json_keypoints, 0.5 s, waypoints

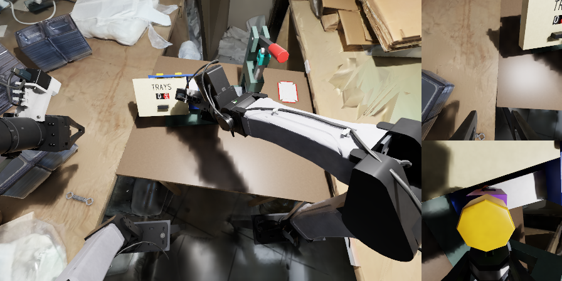R 388 -20 125, 72 10 -69, 69 -28 67, 40. L 241 318 228, 53 -7 -85, -14 -99 0, 40. Camera 32 10 599, 41 -4 -91, -6 -100 1
{"right": {"points": [302.3, -32.3, 207.9, 367.6, -11.6, 104.9, 408.8, -28.7, 145.1]}, "left": {"points": [178.0, 326.1, 329.4, 237.2, 287.9, 227.7, 245.4, 347.1, 227.9]}}

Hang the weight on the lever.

{"right": {"points": [299.3, -37.9, 205.1, 379.6, -18.5, 117.5, 393.2, -24.4, 130.9]}, "left": {"points": [178.0, 326.3, 329.3, 237.1, 287.7, 227.8, 245.5, 347.3, 227.9]}}
